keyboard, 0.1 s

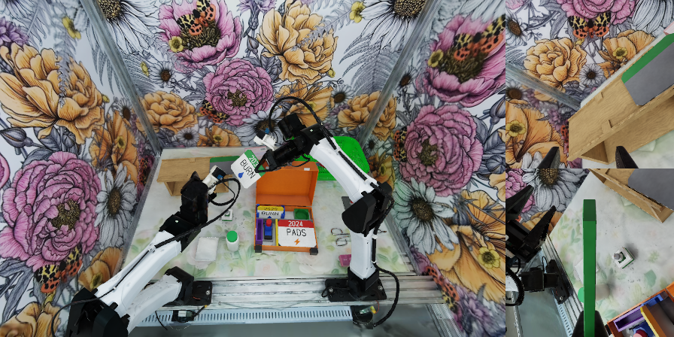R 21 582 487, -77 63 -7, 46 64 62, 4. L -189 610 472, -16 22 96, 67 74 -6, 45. Camera 881, 0 76 65, 100 0 0

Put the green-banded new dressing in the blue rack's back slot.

R> d8 f6 w2 i2 q2 l2 x4 L> a3 f1 s5 k3 q1 l3
